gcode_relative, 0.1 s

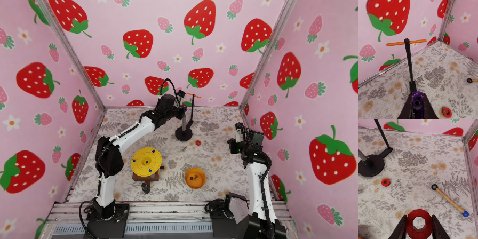R 290 -346 208, 75 8 -66, 10 -99 0, 34. L 478 -87 280, 69 -58 -43, -64 -77 1, 13. Camera -126 -56 898, 64 0 -77, -1 -100 -1

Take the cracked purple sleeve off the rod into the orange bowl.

T1 G91 G1 X0.0 Y0.0 Z0.0 A0.0 B0.0 C0.0 S28.2
T2 G91 G1 X-9.0 Y-1.2 Z0.4 A0.2 B0.6 C0.6 S8.7
